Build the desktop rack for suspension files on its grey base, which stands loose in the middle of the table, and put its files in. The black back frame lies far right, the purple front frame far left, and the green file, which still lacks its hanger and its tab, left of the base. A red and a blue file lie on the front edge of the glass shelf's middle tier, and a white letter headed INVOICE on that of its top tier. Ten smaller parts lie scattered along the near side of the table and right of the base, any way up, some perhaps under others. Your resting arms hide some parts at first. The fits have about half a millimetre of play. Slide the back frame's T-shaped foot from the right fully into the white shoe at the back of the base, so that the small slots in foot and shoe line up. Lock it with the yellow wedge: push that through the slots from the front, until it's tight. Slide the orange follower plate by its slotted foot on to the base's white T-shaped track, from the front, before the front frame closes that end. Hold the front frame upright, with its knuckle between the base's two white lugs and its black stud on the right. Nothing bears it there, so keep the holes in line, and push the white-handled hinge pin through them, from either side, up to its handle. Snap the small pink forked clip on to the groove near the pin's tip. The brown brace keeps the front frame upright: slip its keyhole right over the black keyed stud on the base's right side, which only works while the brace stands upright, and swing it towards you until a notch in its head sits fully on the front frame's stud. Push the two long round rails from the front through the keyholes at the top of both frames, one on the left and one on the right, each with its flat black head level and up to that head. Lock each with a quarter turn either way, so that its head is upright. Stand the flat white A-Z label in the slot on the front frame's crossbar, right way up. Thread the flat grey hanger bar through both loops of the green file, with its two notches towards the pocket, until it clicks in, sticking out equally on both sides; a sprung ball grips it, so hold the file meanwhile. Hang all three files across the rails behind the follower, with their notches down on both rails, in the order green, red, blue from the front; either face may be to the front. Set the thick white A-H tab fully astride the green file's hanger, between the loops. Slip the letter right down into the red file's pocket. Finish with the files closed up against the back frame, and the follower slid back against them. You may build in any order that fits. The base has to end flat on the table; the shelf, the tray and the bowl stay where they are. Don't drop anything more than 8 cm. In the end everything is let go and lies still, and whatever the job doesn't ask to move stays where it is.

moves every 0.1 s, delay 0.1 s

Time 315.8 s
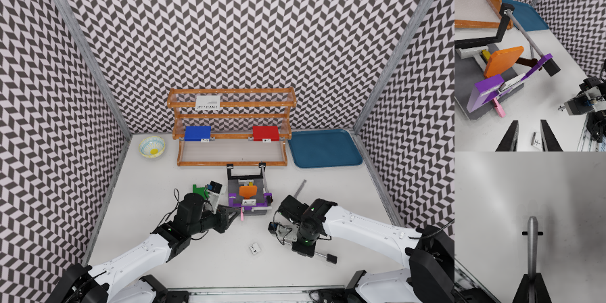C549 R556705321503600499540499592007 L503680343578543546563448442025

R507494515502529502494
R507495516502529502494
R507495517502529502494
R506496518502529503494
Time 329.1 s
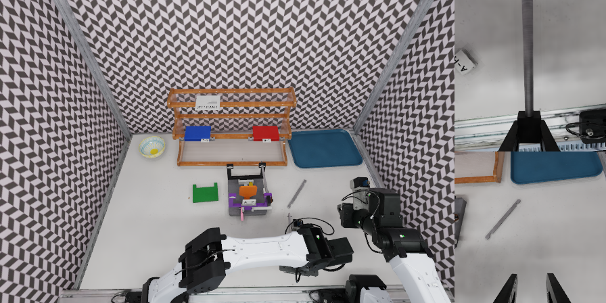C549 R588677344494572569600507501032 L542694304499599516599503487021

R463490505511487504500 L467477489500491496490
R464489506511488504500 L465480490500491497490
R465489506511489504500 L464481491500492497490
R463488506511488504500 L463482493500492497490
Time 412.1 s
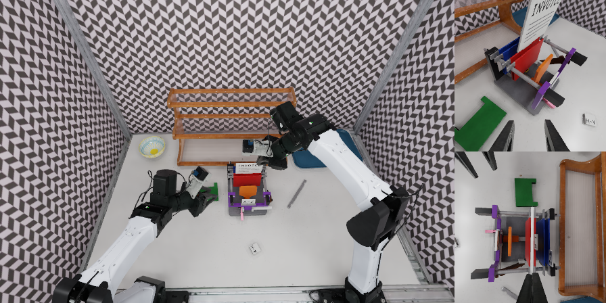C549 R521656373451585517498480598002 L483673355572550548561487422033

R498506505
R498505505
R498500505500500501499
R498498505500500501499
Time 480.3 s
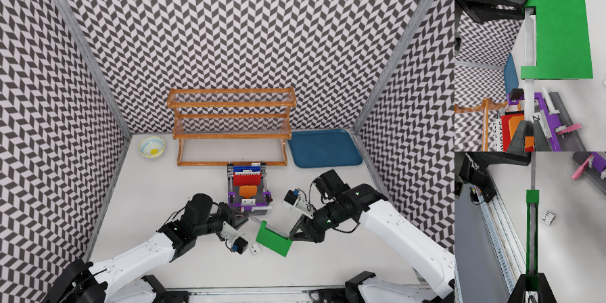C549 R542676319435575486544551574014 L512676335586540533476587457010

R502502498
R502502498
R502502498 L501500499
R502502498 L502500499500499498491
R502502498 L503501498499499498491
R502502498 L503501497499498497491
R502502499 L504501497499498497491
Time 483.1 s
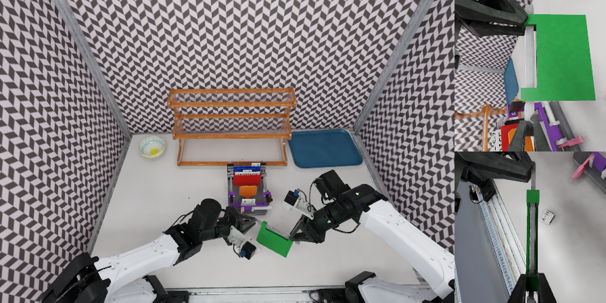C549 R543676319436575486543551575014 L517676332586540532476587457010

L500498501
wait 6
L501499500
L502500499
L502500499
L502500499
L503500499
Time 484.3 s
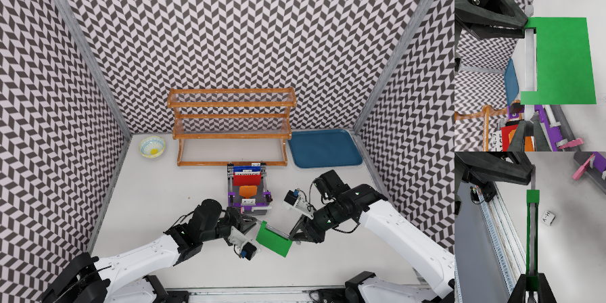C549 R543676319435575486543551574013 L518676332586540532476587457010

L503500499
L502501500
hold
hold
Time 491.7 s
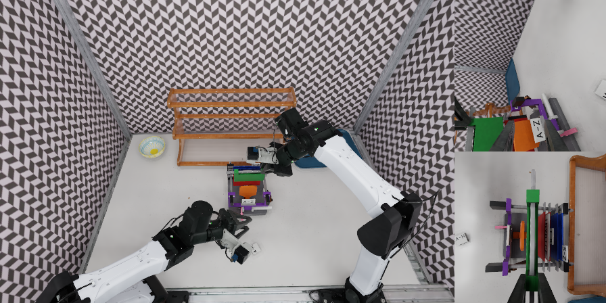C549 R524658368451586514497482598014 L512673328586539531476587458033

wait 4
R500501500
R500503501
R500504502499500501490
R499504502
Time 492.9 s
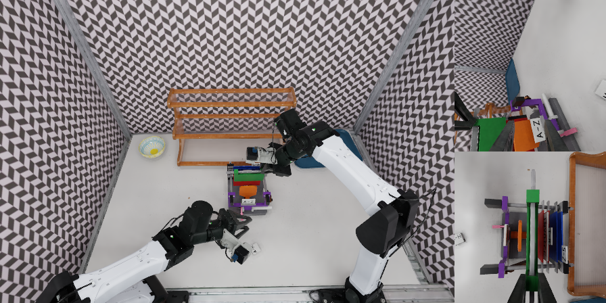C549 R524661369451586514498483598014 L512673328586539531476587458033

R498507501497499502490
R497506500497499502490
R497507499497499502490
R498506500496499502490
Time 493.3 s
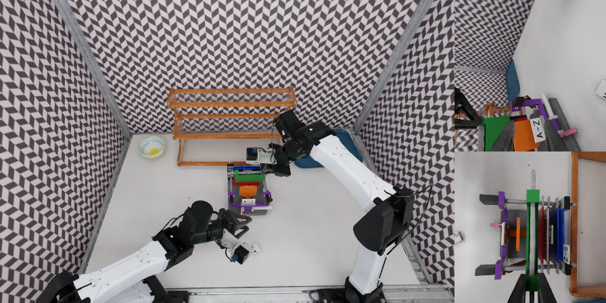C549 R524663370452587513498484599014 L512673328586539531476587458033

R498505499497499502490
R498503499497499502490
R497500497498499502490
R497499497498499502490
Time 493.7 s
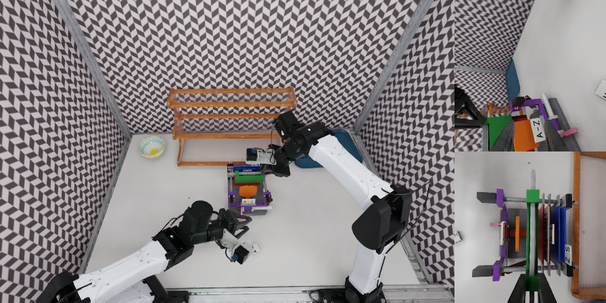C549 R525665371453587511498486599014 L512673328586539531476587458033

R497499497498499502490
R497499497498499502490
R497499498
R498499498
hold
R500498499
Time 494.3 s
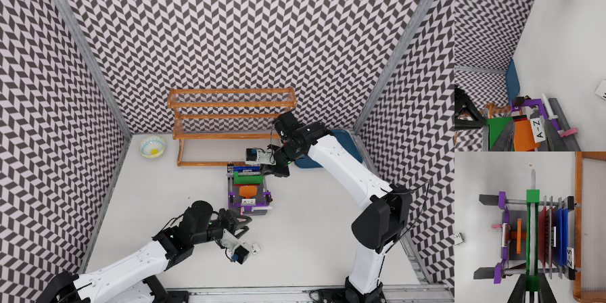C549 R524665370451587510497487599014 L512673328586539531476587458033

R500498499
R500498500
R500498501
R500498501
R500498501
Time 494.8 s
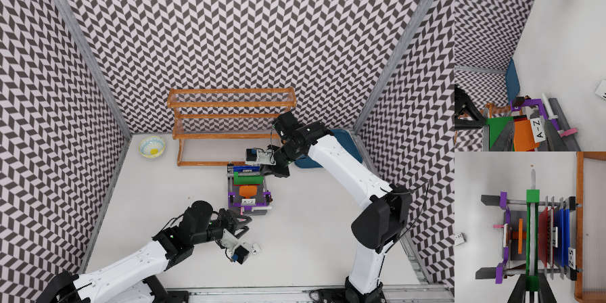C549 R524665370451587509497488599014 L512673328586539531476587458033

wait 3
R500503502499500501490
R499507503
R499511504498500501490
R498514505497500501490
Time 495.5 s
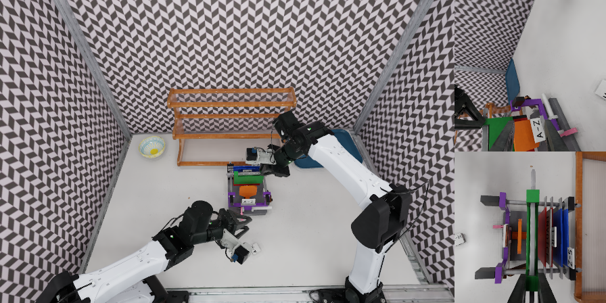C549 R524665370451586509497488599014 L512673328586539531476587458033

R498517504497500501490
R499519502496500501490
R499520500496500500490
R499521499496499500490
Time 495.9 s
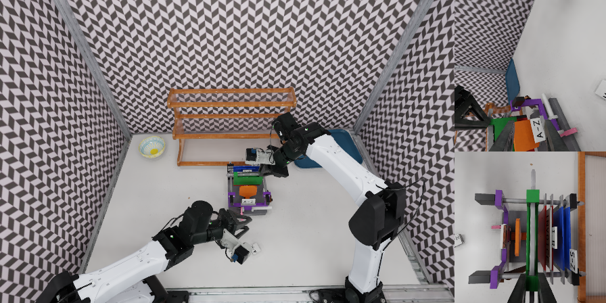C549 R524669372450586507498491600014 L512673328586539531476587458033

R499518499496499500490
R499517499496500500490
R500515499497500500490
R500516498497500500490
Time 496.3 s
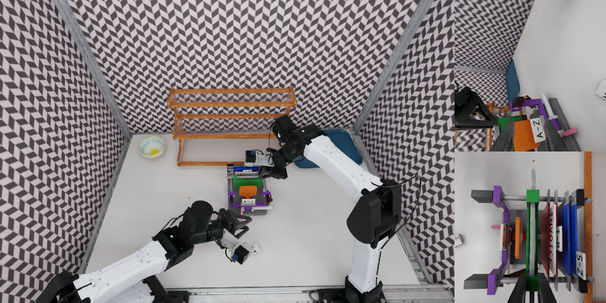C549 R523672372450587504497494600014 L512673328586539531476587458033

R501515498497500500490
R501516498496500500490
R501516498496500499490
R501515498496500499490
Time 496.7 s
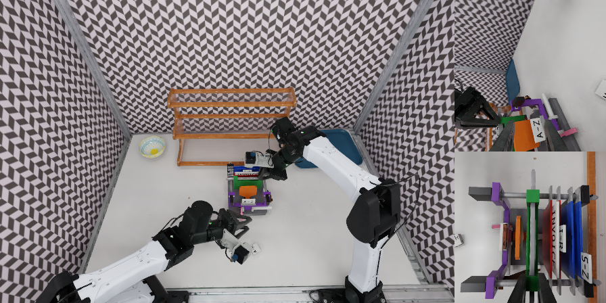C549 R524674371450587503498496600014 L512673328586539531476587458033

R501513497497500499490
R501510497
R501509497
R501508498
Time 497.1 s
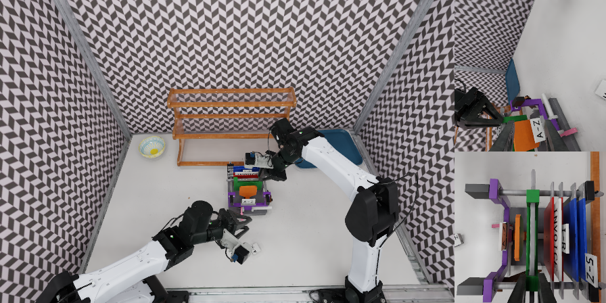C549 R524676371451587501498497600014 L512673328586539531476587458033

R501508498
R501506498
R500503499
hold
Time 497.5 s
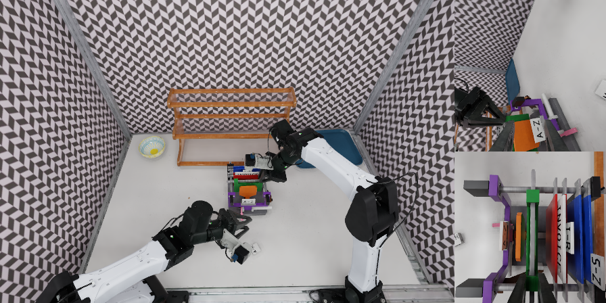C549 R524678371451587500498498600014 L512673328586539531476587458033

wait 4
R500501500
R500502500
R500503500
R500503501
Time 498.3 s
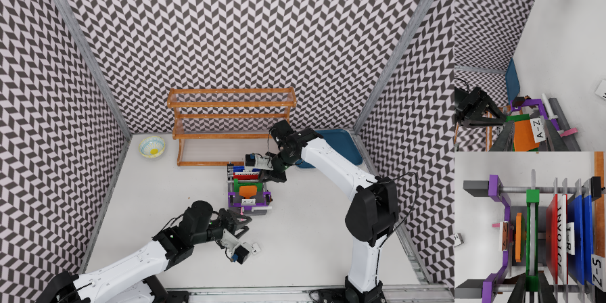C549 R524678371451587500498498600014 L512673328586539531476587458033

R499503501499500501490
R499503501
R500504501
R500505501
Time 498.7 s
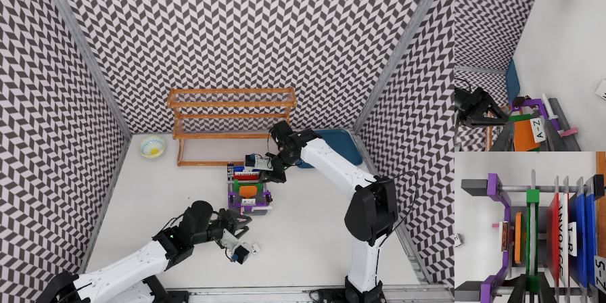C549 R524679371451587500498499600014 L512673328586539531476587458033

R500505501499500500490
R500503501
hold
hold
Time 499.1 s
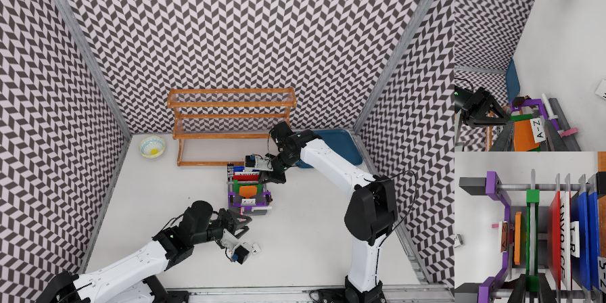C549 R524680371450587499498500600014 L512673328586539531476587458033

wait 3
R500501500500500500514 L492501506493499497500
R500500500500500500509 L484502513485498495500
R501496499500500500507 L476505520479498494500
R503491499 L475509520475500493500
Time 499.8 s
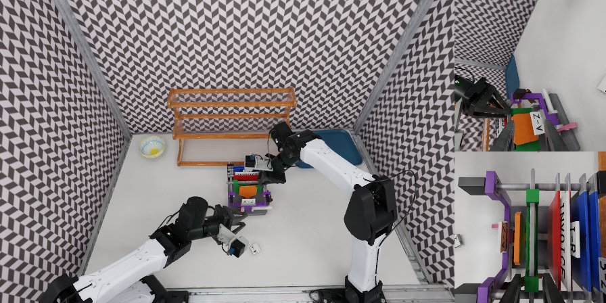C549 R524680371450587498498500600023 L508672333586538533481585451033

R505484500 L476515518474502493500
R506479500 L477517516473504492500
R505479500 L484513508479505493500
R505480497 L485512509480505493500
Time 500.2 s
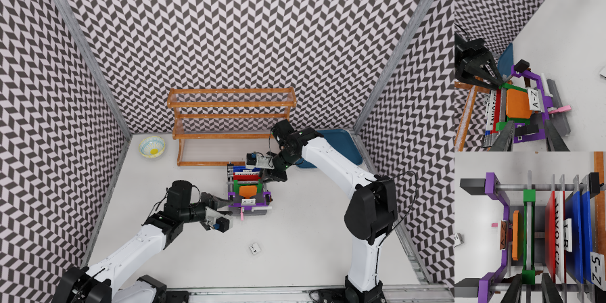C549 R525678372450587499498500600022 L498675344587539530491573432033

R505480496 L484512511479505493500
R505481496 L484512512481504494500
R501485491499498497526 L483514513481504494500
R498491485497496494526 L482515512480504493500
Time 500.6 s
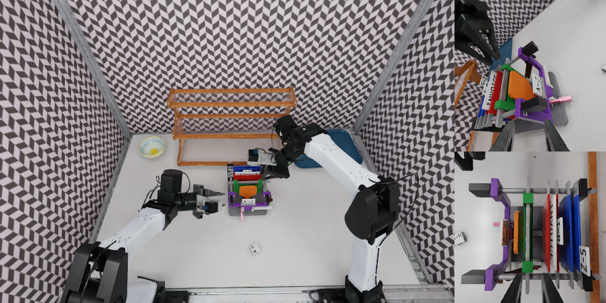C549 R526673372450587500498499600028 L492677352589538525496561421033

R498495484497496493514 L484514511482504493500
R496500478497495489500 L483515512479503493500
R495503473497494485500 L482515512477503491500
R496501478499495487500 L486513507481503493500
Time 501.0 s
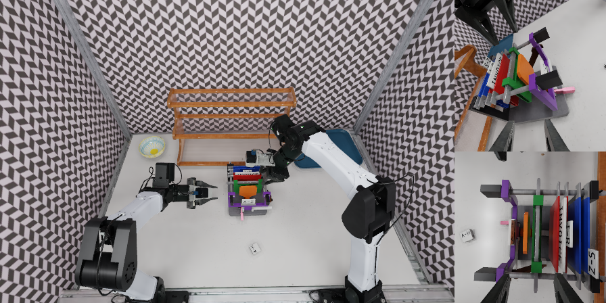C549 R525673369455589495495503600048 L485680361591536520501547412033

R495506473500494484500 L486514505478502492500
R495511468500494481500 L488513503476502491500
R496509474501495483500 L491510502480502492500
R494514472502495483500 L492510498478501492500
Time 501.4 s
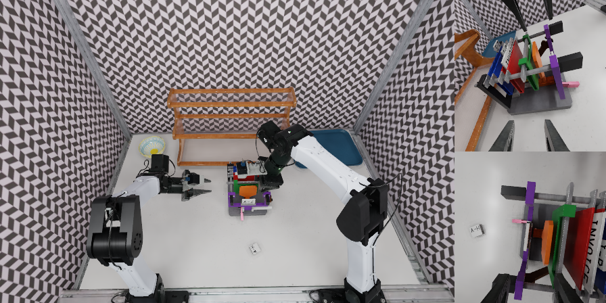C549 R520675361466594492486504599048 L479682369593534516505532405033

R495520473504496482500 L494508494477501491500
R497519476504497483500 L495507495478501491500
R494519474506495484500 L497507492483501493500
R493520476508496485500 L502506487488501494500
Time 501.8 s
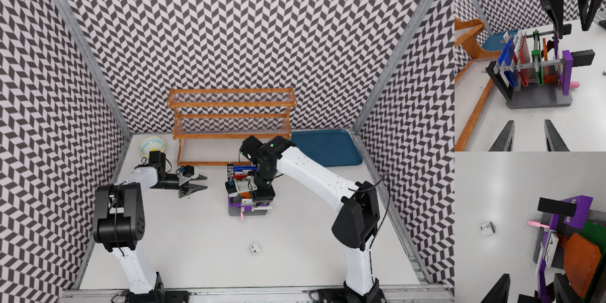C549 R516681351481598490479506598048 L476684372594531512507518402033

R495521477508496486500 L504504487491501495500
R495521475509495487500 L503504489493501496500
R495521476510495487500 L503504489493501496500
R497520476511495488500 L503505490494501497500
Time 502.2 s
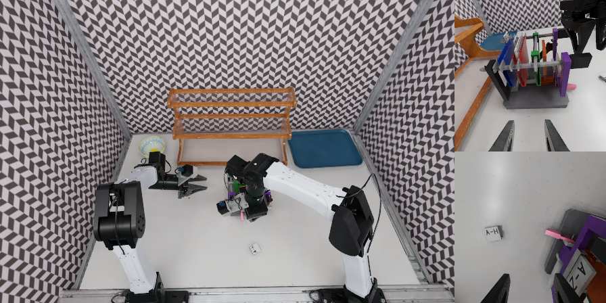C549 R513690342495600493472505596048 L476684371595529511507514401033

R498519475512495488500 L502505492495501498500
R502520476512495488500 L502504495497501499500
R504517478512496489500 L501503498
R504510486510497492500 L501502499
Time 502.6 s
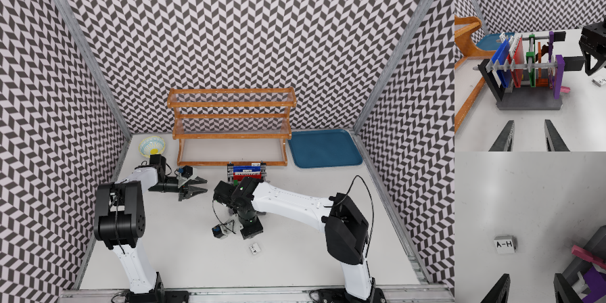C549 R512699331508600499465504593048 L476684369596527509507508401033

R506505490509498493500
R508503492508498493500
R511504491507498493500
R511503490506498493500
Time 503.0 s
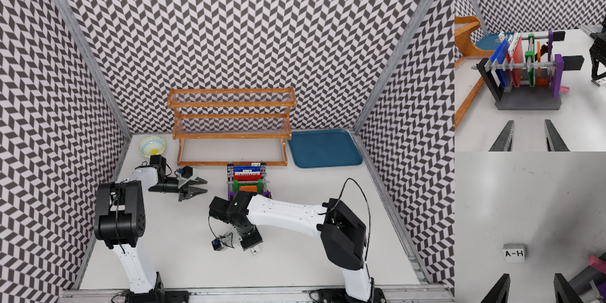C549 R513703326515599504461502592048 L476685369596527509507508401033

R510501492506498494500
R508499494506498495500
R508498495506498495500
R508498495505498495500
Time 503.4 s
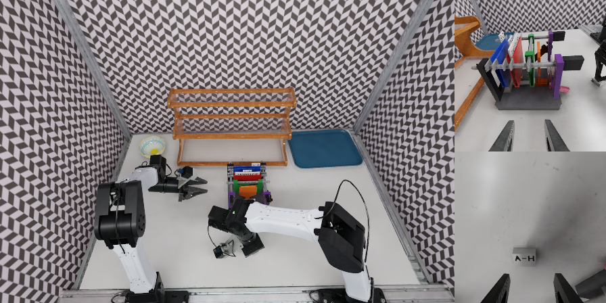C549 R515705323519598506460502591048 L476685369596527509507508401033

R508498495505498495500
R508498496505499496500
R507497497505499496500
R506496499504499497500
